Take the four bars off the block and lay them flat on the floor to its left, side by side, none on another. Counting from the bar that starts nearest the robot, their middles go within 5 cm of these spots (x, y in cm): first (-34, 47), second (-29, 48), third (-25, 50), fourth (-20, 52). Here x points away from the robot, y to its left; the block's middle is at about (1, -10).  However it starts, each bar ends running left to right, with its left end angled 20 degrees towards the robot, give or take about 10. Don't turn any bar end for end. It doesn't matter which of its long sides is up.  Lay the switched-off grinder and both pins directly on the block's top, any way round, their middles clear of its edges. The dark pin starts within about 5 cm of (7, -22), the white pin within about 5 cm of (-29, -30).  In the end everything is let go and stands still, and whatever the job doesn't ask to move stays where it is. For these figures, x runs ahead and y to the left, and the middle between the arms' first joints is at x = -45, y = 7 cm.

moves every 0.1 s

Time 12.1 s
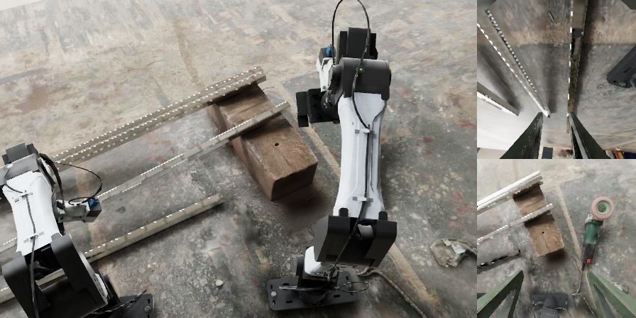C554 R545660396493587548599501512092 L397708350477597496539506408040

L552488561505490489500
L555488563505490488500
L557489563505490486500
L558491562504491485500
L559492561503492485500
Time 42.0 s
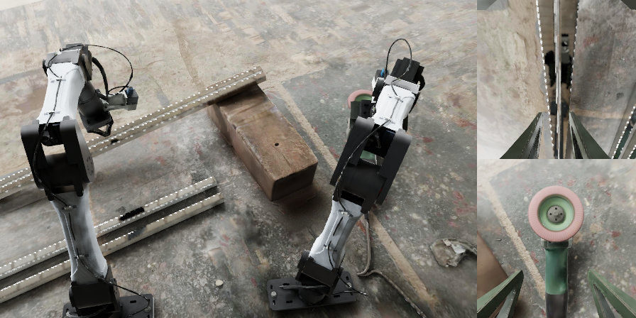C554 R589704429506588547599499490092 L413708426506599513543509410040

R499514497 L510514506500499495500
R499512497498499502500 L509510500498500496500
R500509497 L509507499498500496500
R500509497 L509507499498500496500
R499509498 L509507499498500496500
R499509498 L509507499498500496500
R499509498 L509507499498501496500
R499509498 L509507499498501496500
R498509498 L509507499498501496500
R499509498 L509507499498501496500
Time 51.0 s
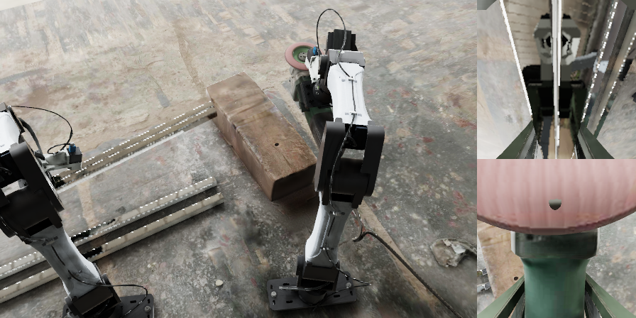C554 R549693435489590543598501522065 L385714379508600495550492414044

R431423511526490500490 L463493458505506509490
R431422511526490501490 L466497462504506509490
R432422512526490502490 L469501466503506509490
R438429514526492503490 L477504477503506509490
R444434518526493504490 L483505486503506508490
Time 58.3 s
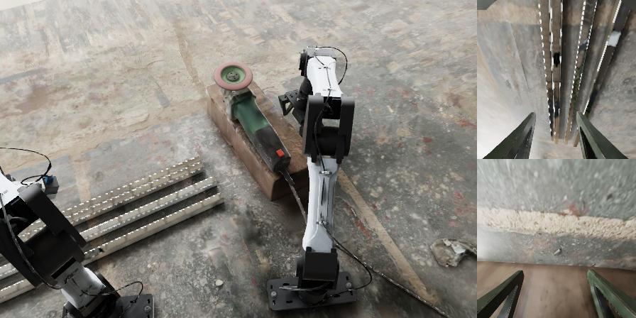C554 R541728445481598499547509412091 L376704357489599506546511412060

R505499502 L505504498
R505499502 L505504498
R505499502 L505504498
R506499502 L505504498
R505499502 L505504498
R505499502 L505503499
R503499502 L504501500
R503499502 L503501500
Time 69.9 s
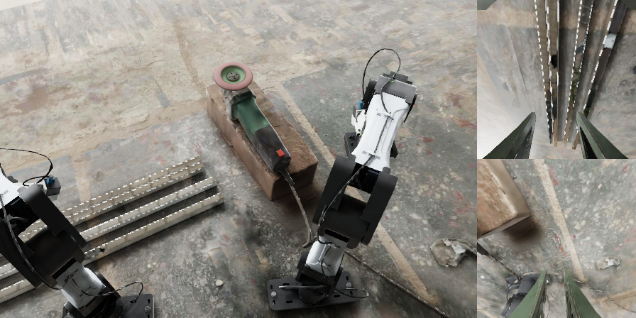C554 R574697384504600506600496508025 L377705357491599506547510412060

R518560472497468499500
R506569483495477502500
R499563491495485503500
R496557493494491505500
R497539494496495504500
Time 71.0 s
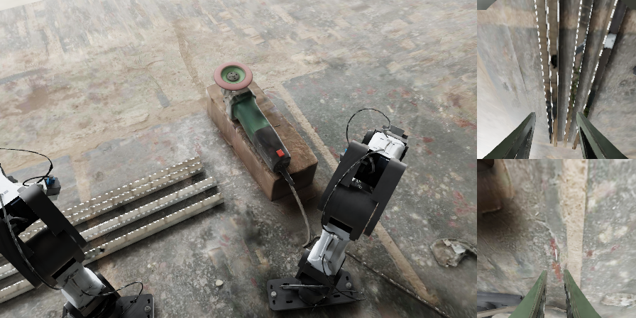C554 R577728378500600498595500530025 L377705357491599506547510412060

hold
hold
hold
hold
hold
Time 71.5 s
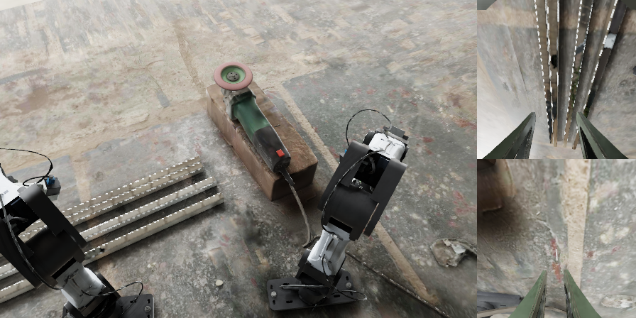C554 R577729378499600498595501532025 L377705357491599506547510412060

hold
hold
hold
R500503500500499499505
R501508500500498499505
R501513499
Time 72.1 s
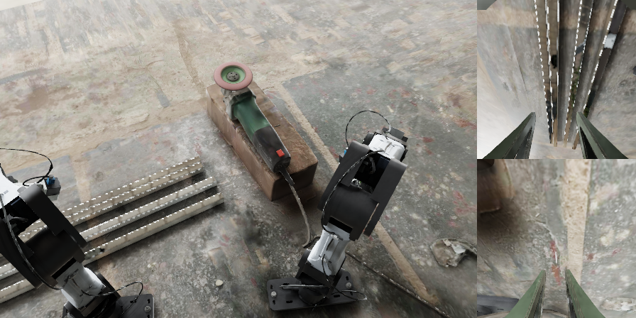C554 R577730379500600500595500533030 L377705357491599506547510412060

R501515498499497500500
R500514496498498501500
R499513496497498501500
R499512497
R499512498
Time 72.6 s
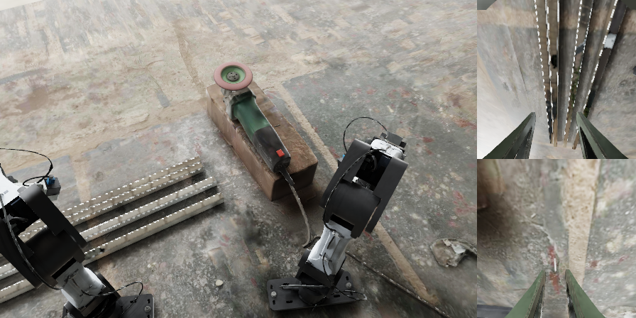C554 R577734378500600501594499535030 L377705357491599506547510412060

R499510497
R499510498
R499511498
R499510498
R499508497
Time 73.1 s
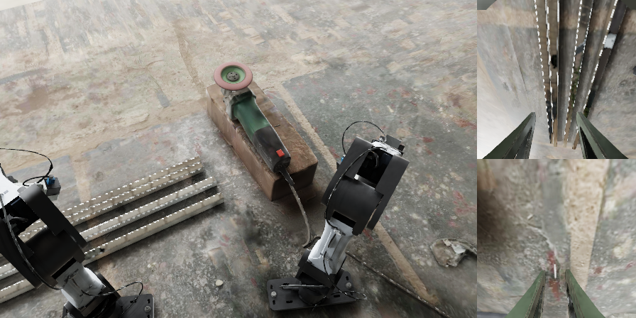C554 R577737378500600501594500535030 L377705357491599506547510412060

R499506498
R499506497
R499506497
R499506497
R499506497
R499506497
R499506497
R499506497
R499506497
R499506497
R499506497
R499506497
R499506497498500501470
R499506497498500501470
R500505497497500500491
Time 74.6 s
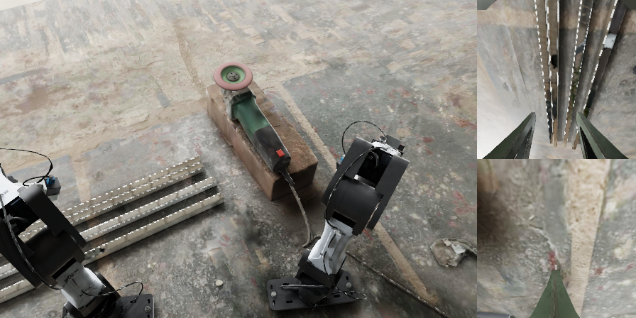C554 R577737379500600501594500535001 L377705357491599506547510412060

R500506497
R500506497
R500506497
R500505497
R500506497
R500505497
R500505497
R500505497
R500505497
R500505497
R500505497
R500505497
R500505497
R500505497
R501499499499500499500
R502493500501500498500
R505474504505501495500
R507456507508503493500
R507436507505511494500
R508424508501519496500
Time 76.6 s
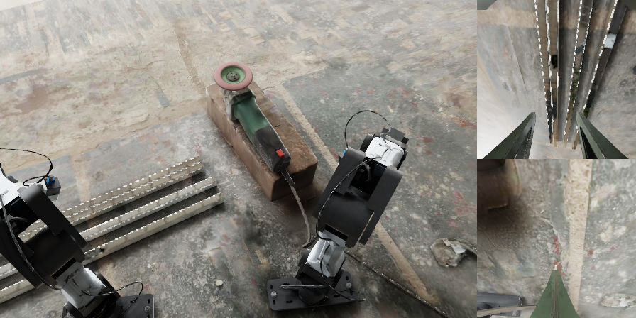C554 R576724377500600501595499531001 L377705357491599506547510412060

R504422512499529498500
R499425514498534499500
R484440526498539500500
R473456536498542501500
R460477545497544503500
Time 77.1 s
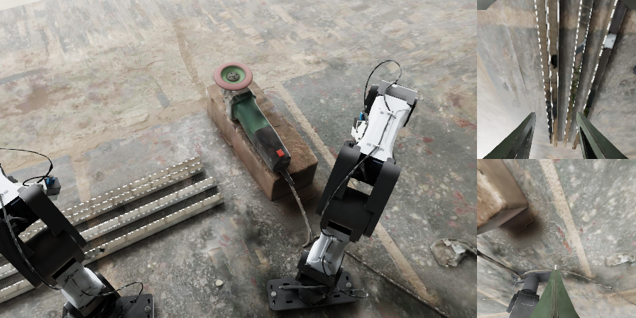C554 R570700384497600494600503494001 L377705357491599506547510412060

R453487550499545504500
R448492552499546506500
R446493550499546507500
R446493550500547507500
R445493550500546507500
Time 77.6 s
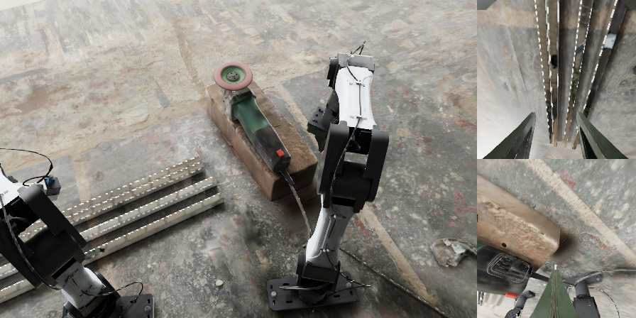C554 R550699404488599496585509449001 L377705357491599506547510412060

R450498545499542506500
R456505542498538505500
R472513527495527503500
R485519515493518501500
R494517508495510500500
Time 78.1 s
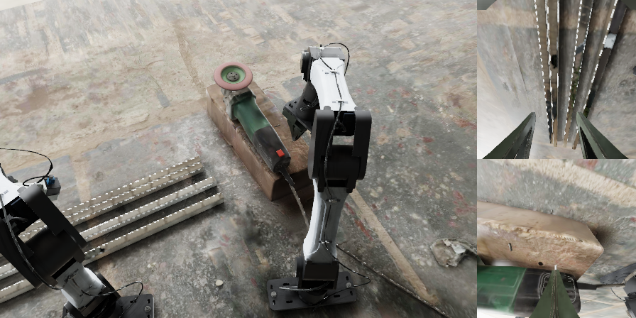C554 R537705415482598495563507423001 L377705357491599506547510412060

R496515507497506499500
R496512504499503499500
R496514501
R496511498
R496507498
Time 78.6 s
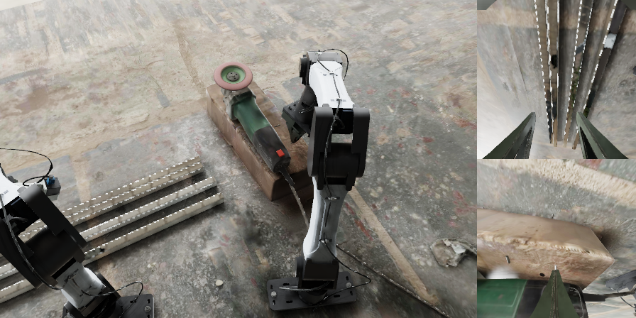C554 R537710417482598495561507421001 L377705357491599506547510412060

R496504499
R496503500
R496503499
R497503500
R498503500
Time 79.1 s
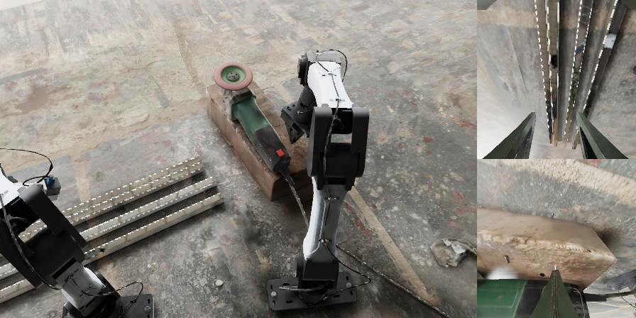C554 R537710416482598495561507421001 L377705357491599506547510412060

R498503500
R498502500
R499502500
R499502500
R499503500
R499502500
R499503500
R499503500
R499502500
R498504500
R498506500
R499508500
R499508499
R499506499
R499504499
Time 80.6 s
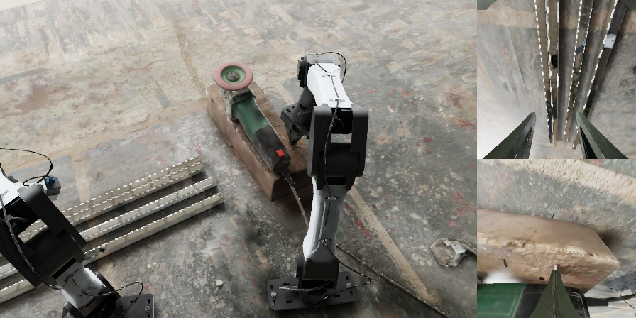C554 R537711417482598495560507421001 L377705357491599506547510412060

R499503499
R499503500
R499503500
R498502500
R498502500
R499501500
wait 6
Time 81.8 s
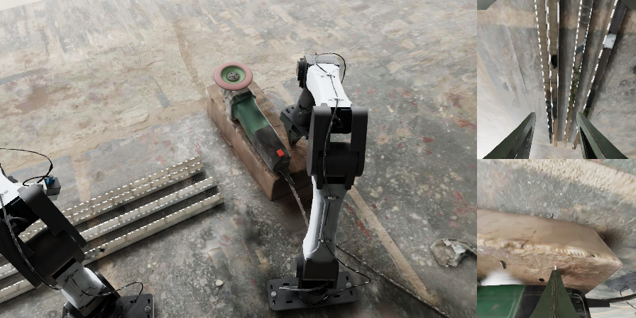C554 R536712416482598494560506420001 L377705357491599506547510412060

R499487500503501501526
R499474500506500501526
R500452501511500501515
R500431503517501501500
R501413503523501501500
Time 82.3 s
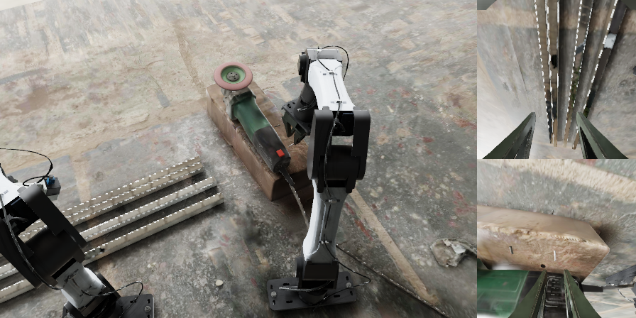C554 R536706415482598496560508420025 L377705357491599506547510412060

R501408497525501502500
R502431482519501502500
R504454469513501502500
R504475469507501501500
R504488473503500501500
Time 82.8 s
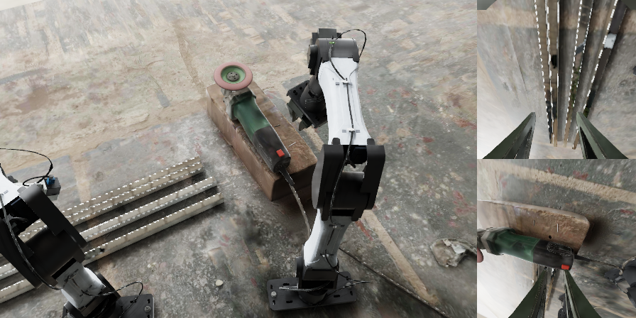C554 R536682408481597517559525423025 L377705357491599506547510412060

R504493485
R504494491
R504492494
R503492494
R503492494503500500500
R503492494503500500500
R503492494503500500500
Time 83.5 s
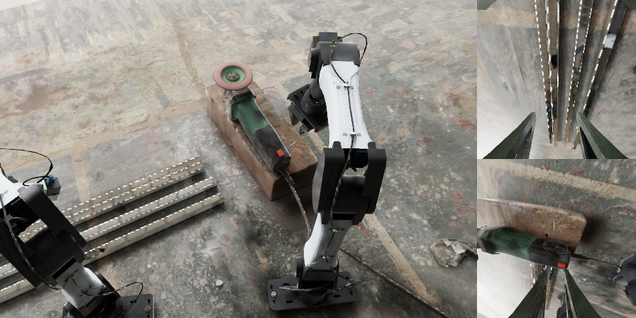C554 R536683406481597515559524423025 L377705357491599506547510412060

R503491495503500500500
R503491495504500500500
R503490495504500500500
R503490495504500500500
R503490496504500500500
R503491496503500500500
R503491496504500500500
R503490496504500500500
R503491496504500500500
R503491496504500500500
R503490496504500500500
R503490496504500500500
R503490496504500500500
R503490496504500500500
R503490496504500500500
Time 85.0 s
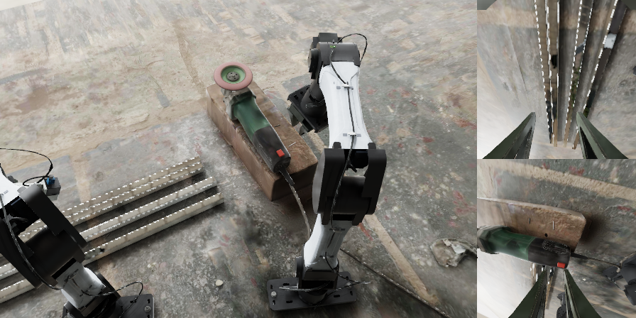C554 R536683405481597515559524423025 L377705357491599506547510412060

R503490496504500500500
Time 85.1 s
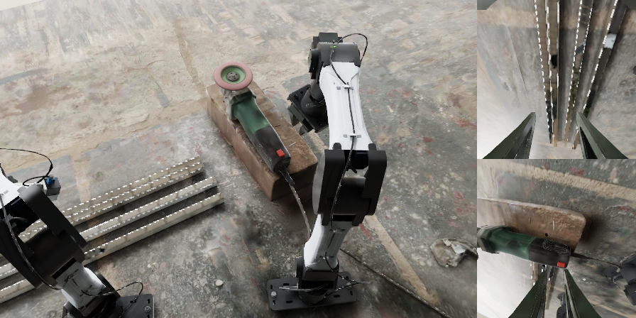C554 R536683405481597516559524423025 L377705357491599506547510412060

done
